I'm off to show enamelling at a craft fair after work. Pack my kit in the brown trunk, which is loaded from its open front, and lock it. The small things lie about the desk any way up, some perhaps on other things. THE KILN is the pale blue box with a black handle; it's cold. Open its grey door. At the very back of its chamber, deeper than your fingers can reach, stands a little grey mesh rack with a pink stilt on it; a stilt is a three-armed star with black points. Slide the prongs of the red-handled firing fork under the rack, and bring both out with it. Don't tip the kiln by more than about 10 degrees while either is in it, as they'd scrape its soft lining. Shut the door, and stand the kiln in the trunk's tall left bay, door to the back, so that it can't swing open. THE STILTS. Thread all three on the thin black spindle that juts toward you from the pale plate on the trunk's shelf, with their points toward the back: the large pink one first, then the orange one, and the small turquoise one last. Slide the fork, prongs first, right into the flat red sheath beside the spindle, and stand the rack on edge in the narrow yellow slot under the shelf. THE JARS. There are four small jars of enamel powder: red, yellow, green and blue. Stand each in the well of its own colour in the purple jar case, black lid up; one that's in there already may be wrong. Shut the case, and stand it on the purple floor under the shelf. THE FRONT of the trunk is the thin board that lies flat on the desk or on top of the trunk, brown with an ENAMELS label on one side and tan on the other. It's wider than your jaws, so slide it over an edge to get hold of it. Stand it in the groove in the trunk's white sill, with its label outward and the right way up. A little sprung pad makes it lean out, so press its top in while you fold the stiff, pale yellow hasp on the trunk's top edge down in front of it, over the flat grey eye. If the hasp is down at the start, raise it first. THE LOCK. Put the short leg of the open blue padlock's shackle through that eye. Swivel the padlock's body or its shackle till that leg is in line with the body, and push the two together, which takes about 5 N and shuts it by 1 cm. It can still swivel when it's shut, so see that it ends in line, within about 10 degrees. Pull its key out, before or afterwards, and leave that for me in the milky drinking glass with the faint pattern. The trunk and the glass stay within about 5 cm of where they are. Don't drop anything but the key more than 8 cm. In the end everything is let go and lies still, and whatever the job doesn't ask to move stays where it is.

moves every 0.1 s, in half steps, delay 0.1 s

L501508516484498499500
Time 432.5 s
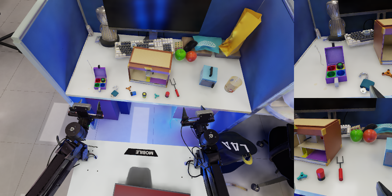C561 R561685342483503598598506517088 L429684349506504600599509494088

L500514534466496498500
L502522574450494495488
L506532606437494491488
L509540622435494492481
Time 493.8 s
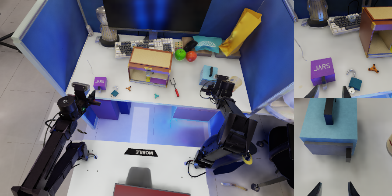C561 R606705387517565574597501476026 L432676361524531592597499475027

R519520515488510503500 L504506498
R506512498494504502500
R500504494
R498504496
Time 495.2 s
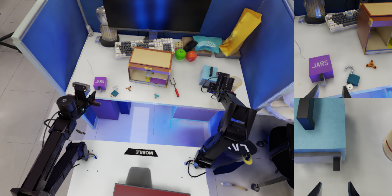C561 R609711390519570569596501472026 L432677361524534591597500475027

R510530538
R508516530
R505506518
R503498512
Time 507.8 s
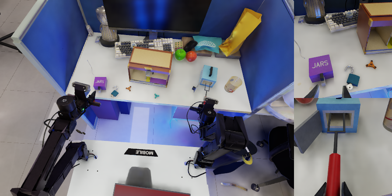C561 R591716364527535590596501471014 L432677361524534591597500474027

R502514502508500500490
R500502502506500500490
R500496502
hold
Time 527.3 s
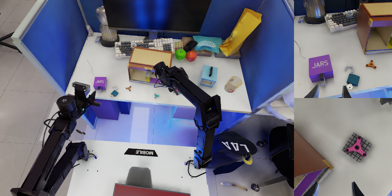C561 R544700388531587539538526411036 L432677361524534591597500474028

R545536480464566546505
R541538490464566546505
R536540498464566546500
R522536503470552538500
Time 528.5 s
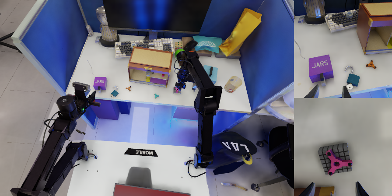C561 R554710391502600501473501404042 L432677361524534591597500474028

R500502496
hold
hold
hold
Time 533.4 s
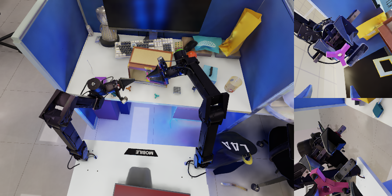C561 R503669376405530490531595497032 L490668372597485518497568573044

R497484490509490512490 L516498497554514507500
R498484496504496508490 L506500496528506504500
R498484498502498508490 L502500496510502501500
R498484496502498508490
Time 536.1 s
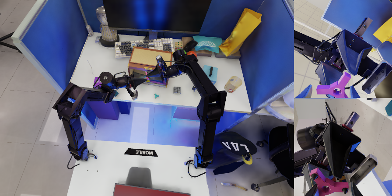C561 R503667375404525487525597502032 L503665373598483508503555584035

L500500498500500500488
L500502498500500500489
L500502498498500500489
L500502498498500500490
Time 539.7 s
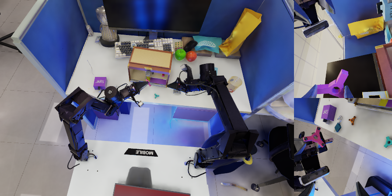C561 R537671360428557540569568526043 L505675372587480545507596528032

R632520465567548444500 L504542530423470452490
R632518465567548442500 L504544532425468448490
R626512467565548442500 L502544536431468444490
R620506467565548442500 L502542538435466439490
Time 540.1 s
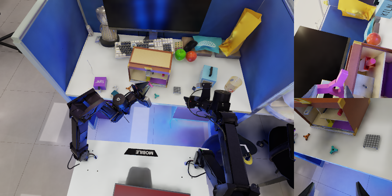C561 R560678350465551579593529522043 L507685378570485570534593487032

R587496481552540455500 L502542542440464435490
R556488495540530466500 L502544542442464433490
R532484504525518481500 L501548546446462431490
R520484507514512491500 L503548550452460429490
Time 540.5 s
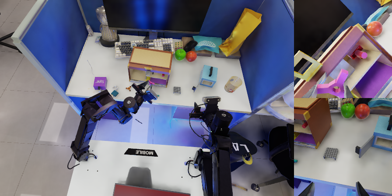C561 R571680346489535593599504510043 L508693386545490589572563471032

R514484507508508496500 L503540554460462432490
R512486505506508498500 L501532556469464438490
R512488505506506498500 L500520544482478461490
R512488505506506498500 L502516528491492482490
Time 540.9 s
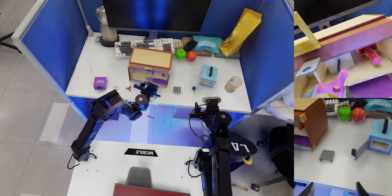C561 R571679347491534594600503509043 L509698396521496598594528481032

R508490504504504498500 L503508522496498494490
R506494504 L503506524
R502496502 L505506518
R502496502 L507506512
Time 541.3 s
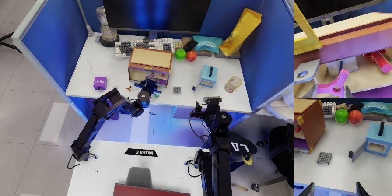C561 R572678347493533594600502507043 L509699401518497598595525483032

R500496500 L506504506
L504502502
L502504500
L504504498
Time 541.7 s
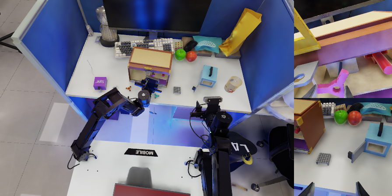C561 R572678347493532594600502507043 L509699402518497598595525483032

L504504498
hold
hold
hold
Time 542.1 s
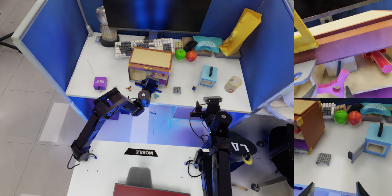C561 R572678347493532594600502507043 L510700401519498598595525482032

hold
L502498500502504508490
L504498502503506518490
L502498502501506516490
L500498502500502508490
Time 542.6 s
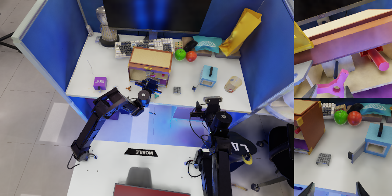C561 R572678347493532594600501507043 L510701401523498597593531479032

L500494506
L501494510
L501496514
L501500516
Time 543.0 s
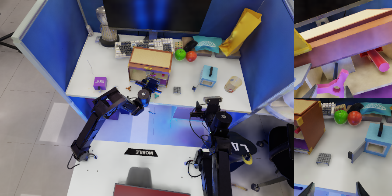C561 R572678347493532594600502507043 L511699403523497597593531479032

L501504516
L501504516
L501502516
L503502518
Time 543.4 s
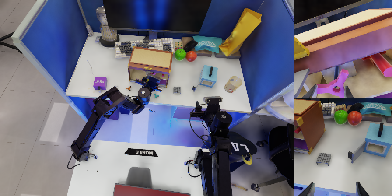C561 R572678347493532594600502507043 L511700405523498597593531479032

L503504514
L503504512
L503502514
L503502510500500504516
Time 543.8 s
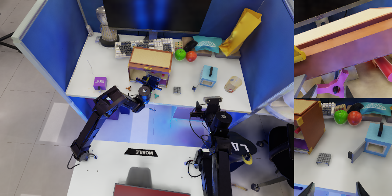C561 R572678347493532594600502507043 L511700408522498597593531479032

L502502504498500504516
L500502502498500502510
hold
hold
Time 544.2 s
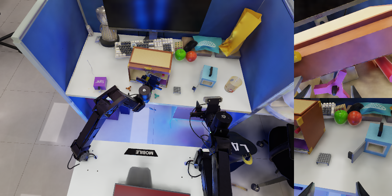C561 R572678347493532594600502507043 L512701408523498597592532479046

hold
hold
hold
hold
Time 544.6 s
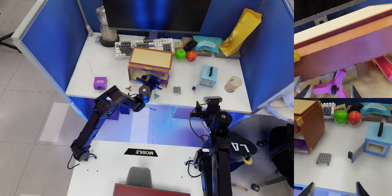C561 R572678347493532594600502507043 L512701408523499597592532479046

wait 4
L495498480
L490498459
L477504445484494497500
L463508444468490494500
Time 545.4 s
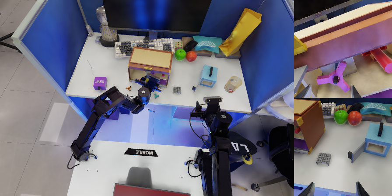C561 R572678347493532594600502507043 L510701402523503597592532478046

L428526458443480491500
L402550469425476490500
L384566470415472491500
L378574465413472491500
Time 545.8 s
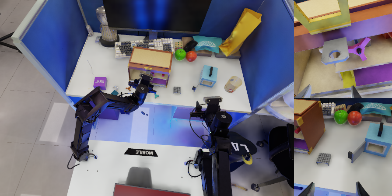C561 R572678347493532594600502507043 L494703396512539591597517480046

L384572460411474491496
L390564458411474489500
L422548464429480492500
L452536469446486495500
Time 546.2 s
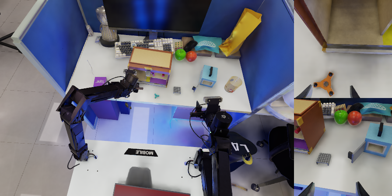C561 R572678347493532594600502507043 L474712391503579561600502492043

L483524479470494498500
L491520484486496503500
L498514492494498504500
L498510496
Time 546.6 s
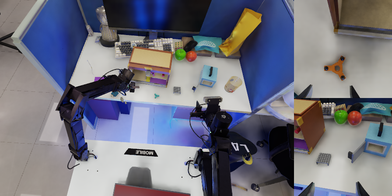C561 R572678347493532594600502507043 L472714389504586552600500494043

L496510496
L496510496
L496508498
L498504498
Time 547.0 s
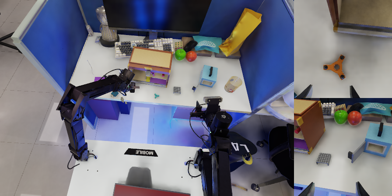C561 R572678347493532594600502507043 L472715389502586551600500494043

hold
hold
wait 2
L501520512
L501540522500498498500
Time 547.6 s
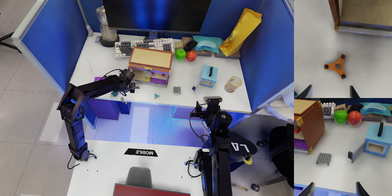C561 R572678347493532594600502507043 L472716389502586550600501495043

L504546528
L504540530
L507524522
L507510514
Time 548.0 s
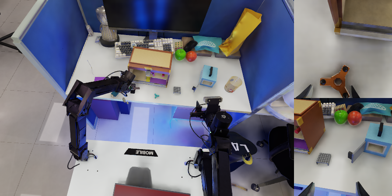C561 R572678347493532594600502507043 L471725393500587550600501497043

L506500508
L504498506
L502498504502502498495
L502500504502502498495
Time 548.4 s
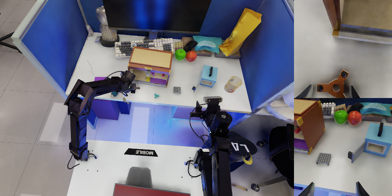C561 R572678347493532594600502507043 L472725394501586551600501497041

hold
hold
hold
hold
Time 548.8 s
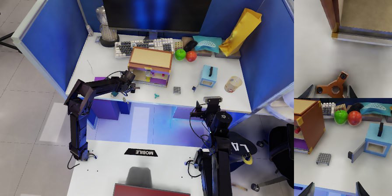C561 R572678347493532594600502507043 L472725394502586551600500496038

L500498500500500500481
L500498500500500500481
L500500500500500500490
L500500498498500500492
